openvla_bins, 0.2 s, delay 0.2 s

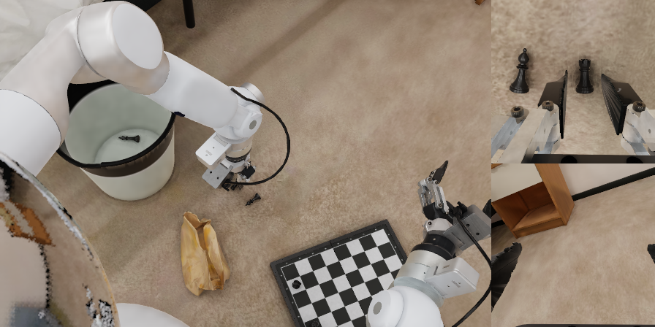R 385 29 913, 53 -67 52, 75 65 8, 101. L -22 45 1238, 0 46 89, -75 -59 31, 30. Camera 1142, 0 -45 -89

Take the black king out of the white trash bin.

128 128 128 128 128 128 255 128 128 128 128 128 128 78
